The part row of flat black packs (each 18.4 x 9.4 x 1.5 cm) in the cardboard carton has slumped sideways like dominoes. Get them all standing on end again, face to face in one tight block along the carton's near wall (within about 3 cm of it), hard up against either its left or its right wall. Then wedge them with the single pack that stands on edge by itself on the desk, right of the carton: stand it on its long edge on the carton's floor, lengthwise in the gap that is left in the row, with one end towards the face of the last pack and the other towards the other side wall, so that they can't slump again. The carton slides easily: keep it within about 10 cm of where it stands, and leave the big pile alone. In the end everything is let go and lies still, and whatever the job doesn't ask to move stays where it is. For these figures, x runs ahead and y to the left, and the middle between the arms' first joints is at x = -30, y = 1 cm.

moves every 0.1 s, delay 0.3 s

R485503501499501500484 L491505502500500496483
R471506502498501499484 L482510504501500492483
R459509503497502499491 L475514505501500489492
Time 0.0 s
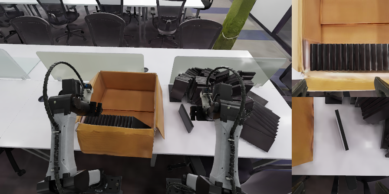C552 R566648341501588547600500498093 L431649346502587549600500496093

R471506501498504499500 L484512506501503491500
R475505502498507499483 L488510508502505490483
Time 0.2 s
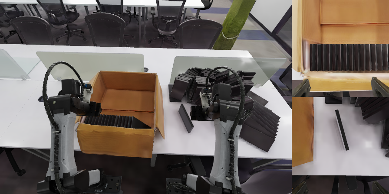C552 R562649341500589546600499500078 L428650346503587550600497498077

R473507503498508499484 L487510508503506488483
R463509504497507498491 L482513508503505486491
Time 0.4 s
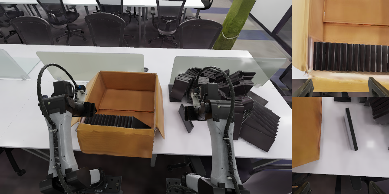C552 R554650342499589545600500503077 L423653347506587549600492502077

R473507503498506499500 L487511506502505489500
R475507503498508498483 L490510507503506489483
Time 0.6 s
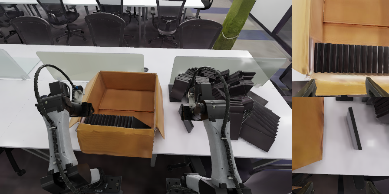C552 R550651342500590544600499501062 L421654348511586550599487500060

R473505503498508498484 L488509506504506488483
R463506504498507498491 L482511506504504486491
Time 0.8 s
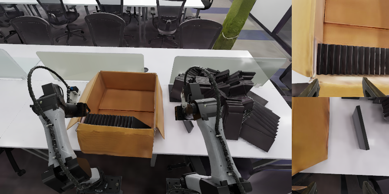C552 R542653343500591542600499502061 L416657349516586549598481502060

R473503503499506498500 L487509505503504489500
R476502502499507498483 L490507506503505489484
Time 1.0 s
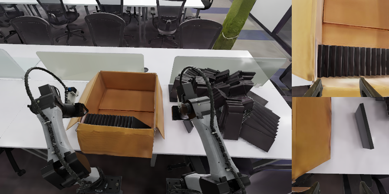C552 R539654343502591540600498499045 L414659350521584550597476500044

R474501501499507498484 L489505506504505488484
R464503502498506498492 L483507506504503486491
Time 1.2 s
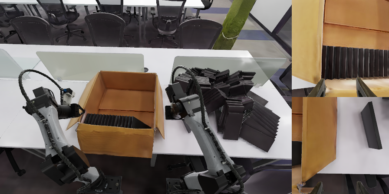C552 R531656344502592538600498499045 L409662350525583550595470501044

R474503500498506498500 L488505503503503489500
R476506500498506497484 L492505503504503489488
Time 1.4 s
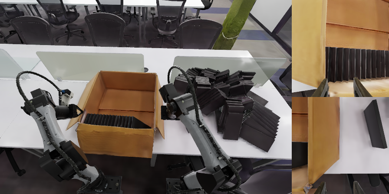C552 R527657345503592538600497497029 L407664352530581550594466499028

R475506500497506497484 L492503504505504488488
R466508501497505497491 L487506505505503486494
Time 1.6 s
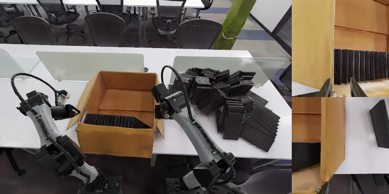C552 R520659346504593536600497497029 L402667353534579551592461501028

R475507500497504497500 L491505503503502489500
R479512499496505496494 L495507502503502489493
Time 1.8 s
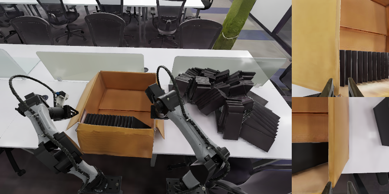C552 R516660346505594535600497495014 L401668353537577552590457499016

R479514500496505496494 L496505502503502489493
R474517501495504496500 L493508503503502487500
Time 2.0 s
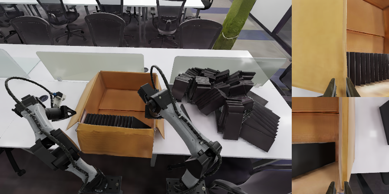C552 R509662347505594533600496495013 L397671354541575552588452499016

R480515500495503496500 L494507503503502489500
R484514499496502496495 L498505502503502489491
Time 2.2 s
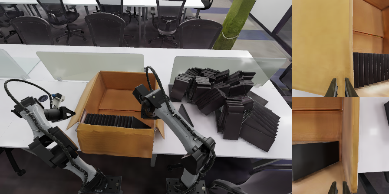C552 R506664348506595531600496493005 L396672355544573552587450498009

R488511498496502497495 L500500501503502491491
R488511497496501497500 L499499501503501491500
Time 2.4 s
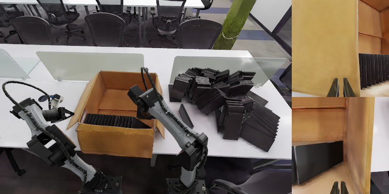C552 R500668349508596528600494492005 L393676355547571552584446498009

R489511496495501497500 L499500501502501491500
R491510495495501497500 L501500500502500491500
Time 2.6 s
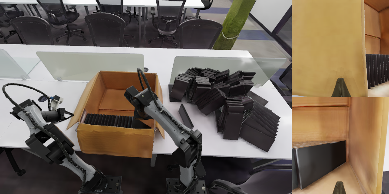C552 R498670350509596527599493491000 L392677356549570552583444497000

R493507495496501498500 L502499500502500492500
R494506494496500498500 L503497500502500493500
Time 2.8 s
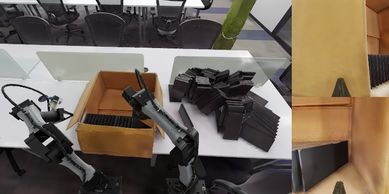C552 R496672350510596525599493491000 L391678356551568553581442497000

R495505494496500498500 L502498500501500493500
R494506495496500498500 L502499500501501492500
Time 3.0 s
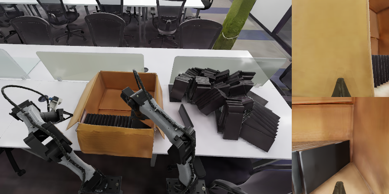C552 R495674351510597524599492490000 L391679356552567553581441497000

R494507494496500497500 L501499500501500492500
R496505494496500497500 L502498499501500493500
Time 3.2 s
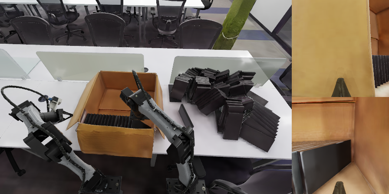C552 R494674351510597523599492490000 L390679356552567553580440496000

R498503493497500497500 L504495499501500494500
R500500493497500498500 L505494499501500494500
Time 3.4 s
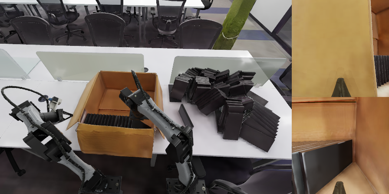C552 R493676351510597522599492490000 L390680357553566553579439496000

R501499493498500498500 L505494499501500494500
R501499493498500498500 L505494499501500494500
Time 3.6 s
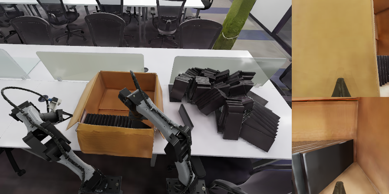C552 R492676351510597521599492490000 L389681357553566553579439496000

R501499494498500498500 L505494499501500494500
R501500495 L504495499501500495500
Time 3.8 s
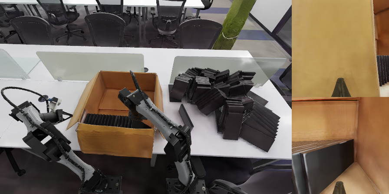C552 R492676351510597521599492490000 L390681357553566553579439496000

R501501497 L503497499500500496500
R501502498 L502498499
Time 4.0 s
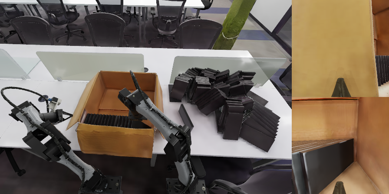C552 R492676350511597521599491490000 L390680357555564553578437496000

hold
hold
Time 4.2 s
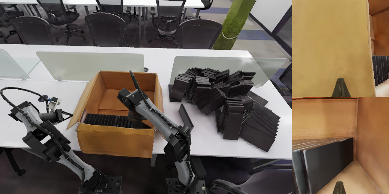C552 R492676350511597520599491490000 L390679357556563554576435496000

hold
hold
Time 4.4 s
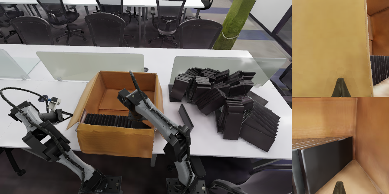C552 R492676349512597519599490490000 L391679357557562553575434496000

hold
R502514499495500498500 L503504500
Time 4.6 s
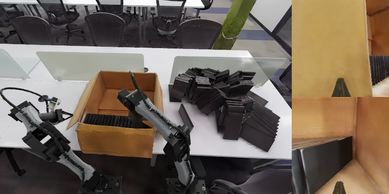C552 R492676349512597519599490490000 L391679356557562553575434496000

R505529499490500497500 L507506500
R506532498489500496500 L508507500
R510539497486500496500 L509505500
R512542499485500496500 L508500500502499503500
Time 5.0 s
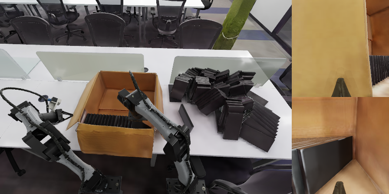C552 R492678349512598517599489491000 L391680356557562553575434496000

R514544499485500497500 L509497500502499503500
R515547499489500498500 L509494501502500503500
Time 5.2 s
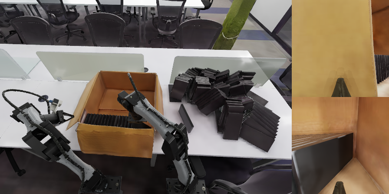C552 R493684348515598510599486491000 L392683356558562553574433497000

R515547498494499499500 L507493502502500503500
R514542500 L507495502
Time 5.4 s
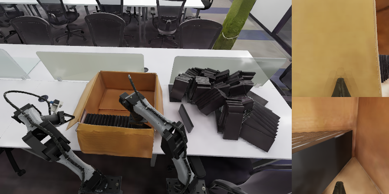C552 R495690348518598502598483492000 L393684355558562553574433498000

R510534503501499503500 L507495501
R507527507504499505500 L507494501
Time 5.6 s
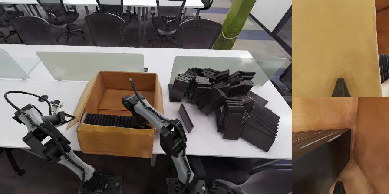C552 R498699346521598495597479493000 L393684356558562553575434497000

R503517507504499507500 L506493501
R499512506505499507500 L507493501
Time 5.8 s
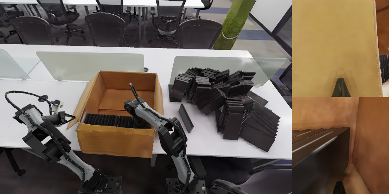C552 R500707345523597493597477494000 L393684356558562553575433497000

R489504506506500511514 L507494501
R482500506506500515509 L508494500
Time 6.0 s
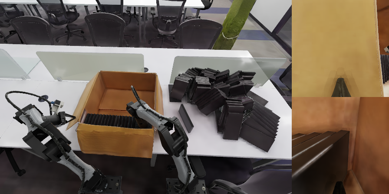C552 R503710345522597493597478493000 L393684356558562553575434497000

R475497507507500517513 L508495501
R465495509508500520506 L506498501
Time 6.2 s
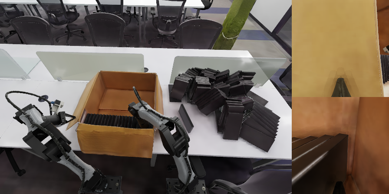C552 R502711345519598494598480493002 L393684356557562553575434497000

R456492511508500522511 L506500501
R446490514509499525507 L506500501
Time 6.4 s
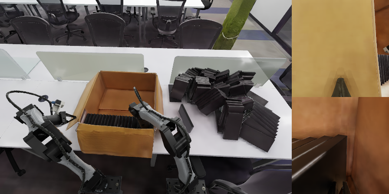C552 R503711345519598496598481492010 L394684356557562553575434496000

R437489515510499528500 L506500500
R430488515510498530500 L507500500
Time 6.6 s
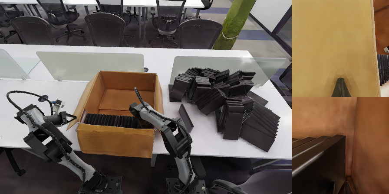C552 R504711345519598496598481492017 L395684356557562553575434497000

R431488515510498530500 L507500500
R431488515509497529500 L507500500
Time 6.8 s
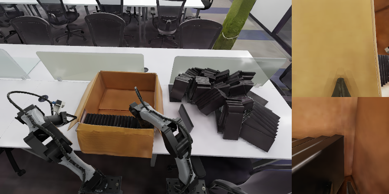C552 R502710345517599497598483491020 L395684356556562554576435496000

R432489514508497528500 L507501500
R433490514507497528500 L507501500
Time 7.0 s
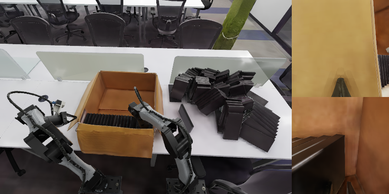C552 R499710346513599499599487490020 L395684356556562555576435496000

R438491512507497526500 L507501499
R441493511506497524500 L507501499
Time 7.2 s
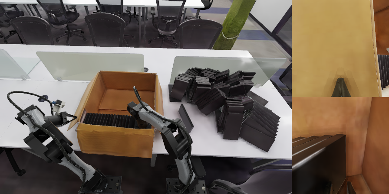C552 R496709346510600501599490490020 L395684356556562555576436496000

R443494510505497523500 L507501499
R440493510505496524500 L507501499
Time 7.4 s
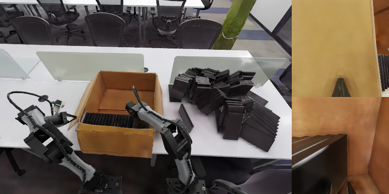C552 R494708347506600502599494490020 L395684356555562556577436496000

R440494510505496524500 L507501499498501498500
R442496509504496523500 L507501499498501498500
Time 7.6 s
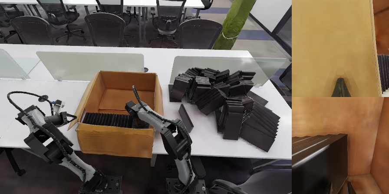C552 R493707347505600502599495490020 L395684356555563556577436496000

R445497509504496522500 L507501498498501498500
R445497509504496522500 L507501498498501498500
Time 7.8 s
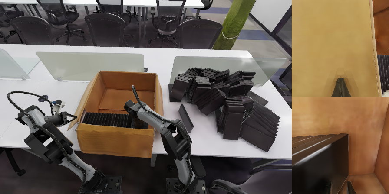C552 R491707347503600503599497490020 L395684356555563556577436496000

R446497509505496523500 L507501498498501498500
R446497509505496523500 L507501498498501498500
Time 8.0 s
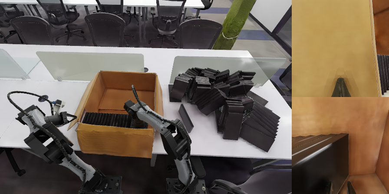C552 R491707347503600503599497490020 L395684356554563556577436496000

R446497509505496523500 L507501498498501498500
R446497509505496523500 L507501498498501498500
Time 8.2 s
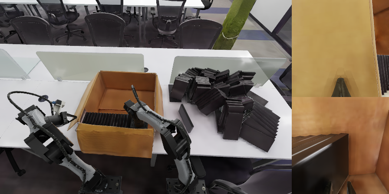C552 R491707347503600503599497490020 L395684356554563556577437496000

R446497509505496523500 L507501498498501497500
R446497509505496522500 L507501498498502497500
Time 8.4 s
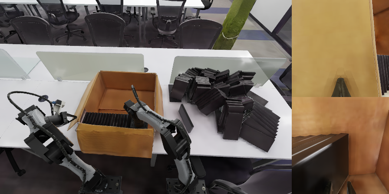C552 R491707347503600503599497490020 L395684356554563556577437496000

R461499506502496516500 L507502498497502497500
R477500504499496509500 L507501498497502497500
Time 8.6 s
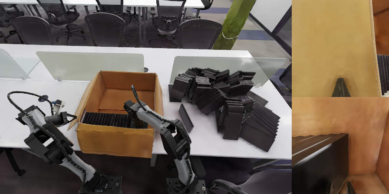C552 R491707347503600503599497490020 L395684356554563556577437496000

R476500503499496509500 L507501498498501497500
R490503501497497504500 L507501498498502497500
R503506499496497499500 L507501498497502497500
R509514498496498499500 L507501498497501497500
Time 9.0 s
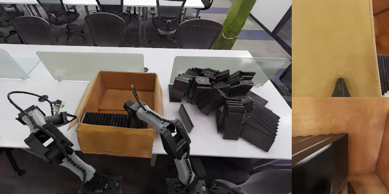C552 R491707347505600501599496490020 L395684356554563556577437496000

R513522498496498499500 L507501498497502497500
R515528499497499499500 L507501498497502497500
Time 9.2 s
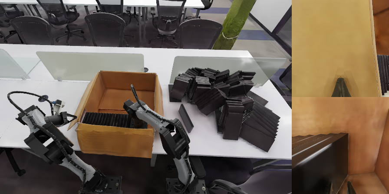C552 R491707348505600501599495491021 L395684356554563556577437496000

R513528500 L507501498498502497500
R507519502 L507501498498502497500
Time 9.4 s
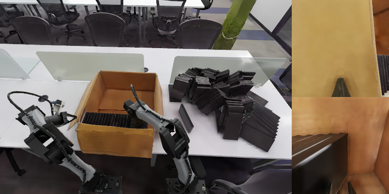C552 R492708347506600499599494492021 L395684356554563556577437496000

R503512504501499503500 L507501498497502497500
R492505505502499507500 L507501498497502497500
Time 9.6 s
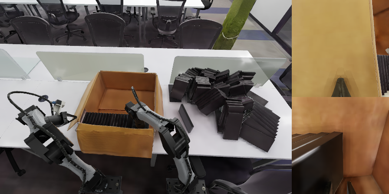C552 R494712346508600497599492492021 L395684356554563556577437496000

R483503504504499510500 L507501498498502497500
R475500504505499513500 L507501498497502497500
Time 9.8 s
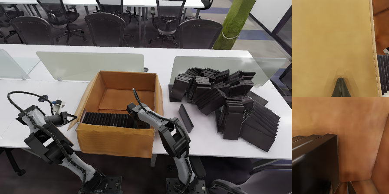C552 R496714346508600497599492491021 L395684356554563556577437496000

R467498504506499516500 L507501498497502497500
R459496506506498518500 L507501498498501497500
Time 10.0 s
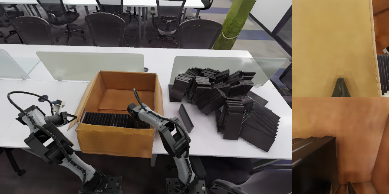C552 R496715346508600497599492491021 L395684356554563556577437496000

R452493508506498521500 L507501498497502497500
R444491509507497524500 L507501498497502497500
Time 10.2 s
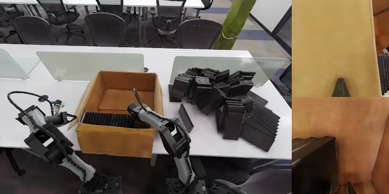C552 R496715346507600497599493491021 L395684356554563556577437496000

R436489510508497527500 L507501498497501497500
R431488510508496529506 L507501498498502497500
